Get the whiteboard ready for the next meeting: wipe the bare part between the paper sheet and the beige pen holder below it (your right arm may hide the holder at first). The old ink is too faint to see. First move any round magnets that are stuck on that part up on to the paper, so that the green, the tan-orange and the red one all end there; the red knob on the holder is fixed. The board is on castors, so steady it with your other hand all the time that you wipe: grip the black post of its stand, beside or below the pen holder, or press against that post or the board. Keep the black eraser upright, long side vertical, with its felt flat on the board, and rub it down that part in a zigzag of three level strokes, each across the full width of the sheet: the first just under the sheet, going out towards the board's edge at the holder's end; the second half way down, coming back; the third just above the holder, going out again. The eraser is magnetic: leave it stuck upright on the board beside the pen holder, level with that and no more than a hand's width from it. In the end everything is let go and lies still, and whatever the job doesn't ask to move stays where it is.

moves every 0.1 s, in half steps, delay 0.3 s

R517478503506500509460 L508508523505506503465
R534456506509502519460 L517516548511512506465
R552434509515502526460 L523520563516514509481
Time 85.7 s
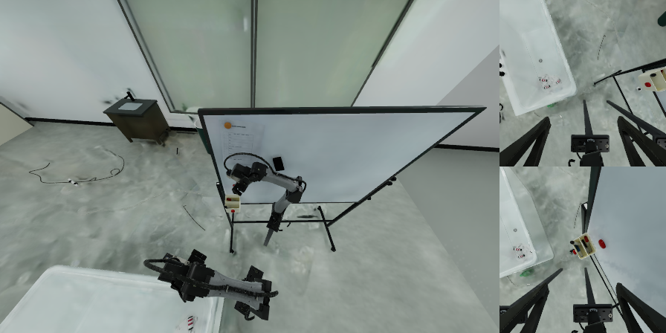C551 R481693365459589521545500589093 L432692262458589520541499591093

R565422511520504531460 L522512569519516513500
R557432514521504525460 L514502558519512515500
R558440518522506522473 L511504559519512515500
R558444520524508520490 L511508563521512513500
R556446520524508520500 L511506559520510511500
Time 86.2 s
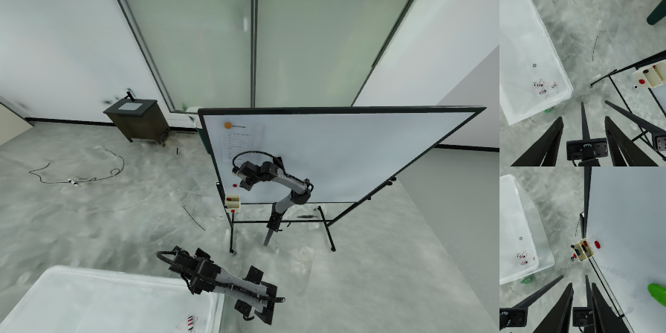C551 R489684365447581525545502589018 L437697271458586528549496587059

R565444521524510522500 L511506563521512513500
R569442520526512522500 L512504567523514514500
R554454521521510517500 L513504559521512513500
R556456520521512517500 L514502565523512514500
R556458518521512517500 L513502573525514516500
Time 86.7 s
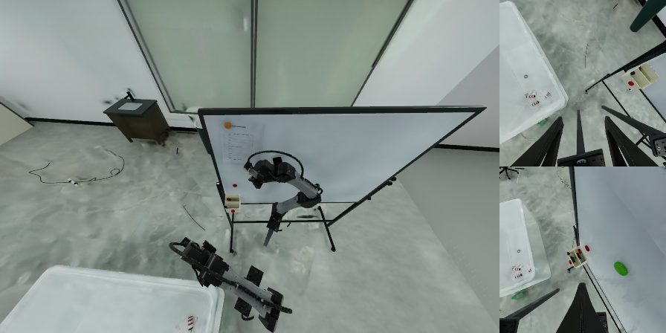C551 R499675366437570534548500588000 L440700280456582537556492583059

R562456519522512518500 L519508582527518517500
R570452518524514520500 L517508584528518519500
R572454518524514520500 L515504587530518521500
R568456514522512520500 L514498589532518521500
R572458518522516520500 L512496589532518523500
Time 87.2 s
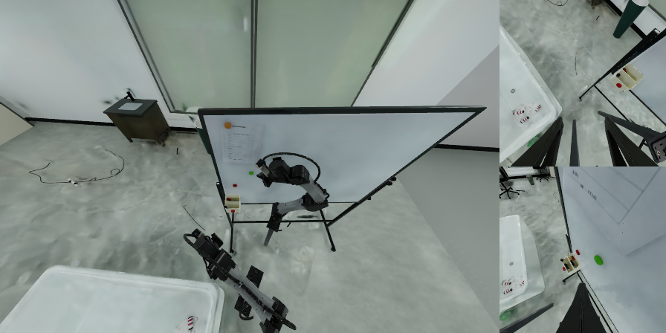C551 R512666369432556547554496584000 L446706294457574552567487573059

R577458521520518523500 L512494589532518523500
R583462524520524523500 L514494589534518522500
R585464523520524521500 L512490589534518522500
R585466521518522521500 L512492591534518522500
R581468520518522519500 L513494593534520522500
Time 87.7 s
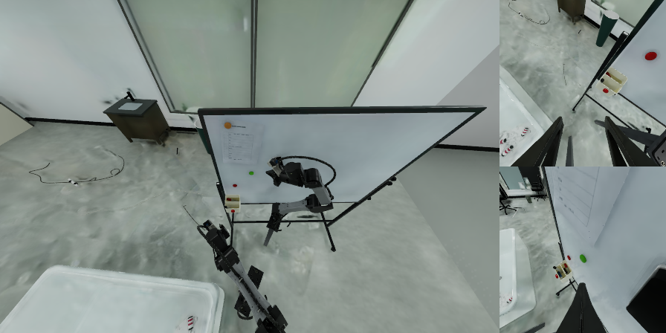C551 R525661370428541556559493580000 L452713310461562568579484559059

R585470519518522521500 L517494593534520522500
R587472519518522521500 L516490591536520522500
R591474518516522522500 L518486592536520522500
R589476519516522522500 L520484590536520522500
R587480519514522520500 L524484591536522522500
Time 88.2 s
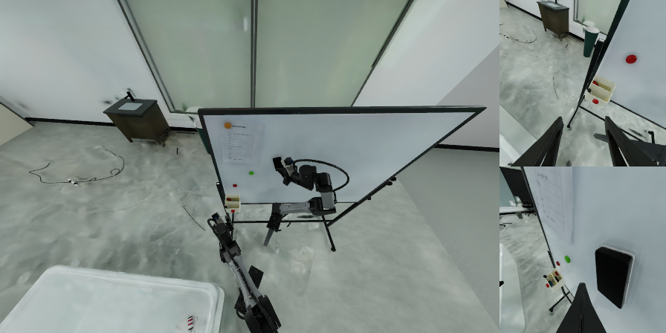C551 R540657372432527568569494572000 L457719326467548581588484545059

R589482519514524520500 L526484589537524524500
R591486518512524522500 L528484588539524524500
R593488518512524522500 L530484588539526524500
R593492518510524523500 L534482585539526524500
R593494518510524521500 L534480585537526524500
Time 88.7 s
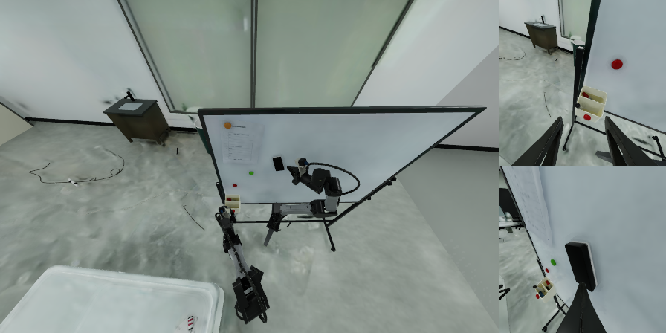C551 R554655375438515577577497563000 L461725342474534590594486532059

R590498516509524519500 L534472587539526524500
R592502516507524519500 L533462592541524523500
R592506516508524521500 L531458592540522521500
R590508516505524519500 L530462586536520520500
R568506514505518515500 L521462561527516515500
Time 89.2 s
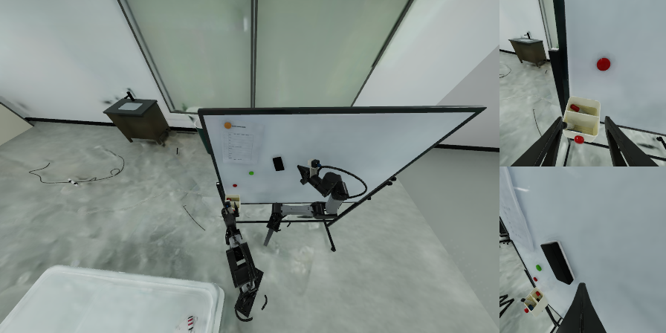C551 R569656377447504585585502553000 L466732358486521597598491516059

R559506512502516512500 L516464554522512512500
R553508511502514510500 L513468549518510511500
R553510511502514512500 L513476552514508510500
R550512509502512510500 L514488542509506506500
R546512508502510510500 L510490535507506505500
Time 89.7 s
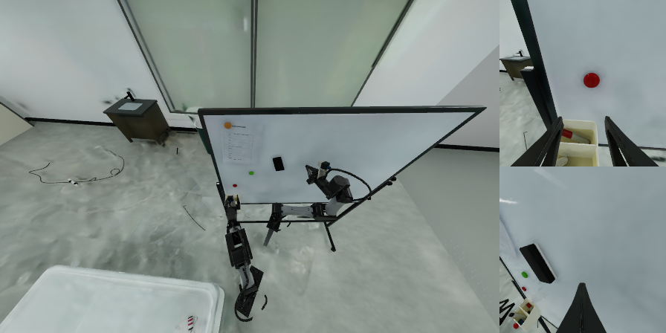C551 R581657379456497590589509544000 L469730372494506600600496507059

R538508507501510508500 L506490532505504505500
R534508506501508506500 L505492528505502505500
R534508506501508508500 L507494525
R532510507501506508500 L507500525
R534510506501506508500 L505502526
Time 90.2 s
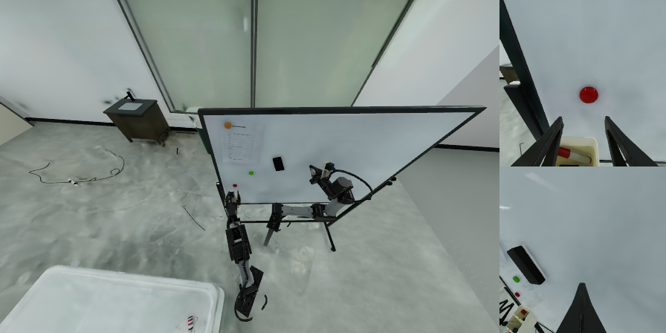C551 R588659380462495592591513539000 L470728379496502600600498504059

R529508505501506506500 L502504524
R523506504501506506500 L501506518
R517506503 L502508512
R517504503 L501506508
R516504501 L501506508
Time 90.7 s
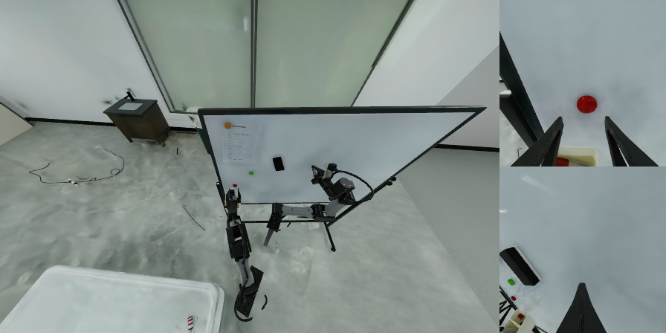C551 R591660380465494593592515536000 L471727382497500600600499503059

R513504502 L501506508
R513504502 L501506508
R513504502 L501504508
R513504502 L501504508
R513504502 L501504508
R513504502 L501504506
R513504502 L501502506
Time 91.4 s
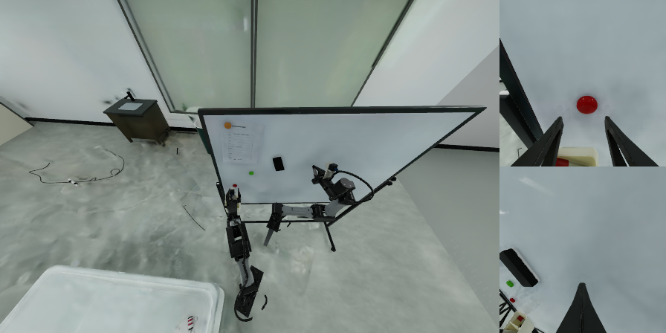C551 R592660380466493594592516535000 L471727383497500600600499503059

R513504502 L501502506
R511504502 L501502506
R506502501 L501502506
L501502506
L501502506
L501502504
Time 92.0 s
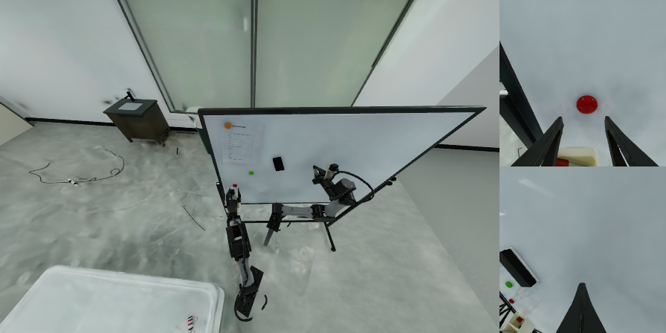C551 R593660381466492594592517534000 L471728383497501600600499503059

hold
hold
hold
hold
L505492505
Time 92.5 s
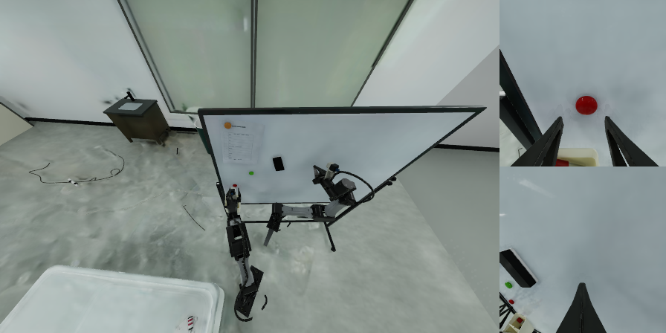C551 R594660381467492594592517534000 L471728383497501600600500503059

L508484511
L509484517
L505486517
L499492516
L497498517
L498504511
L499506506
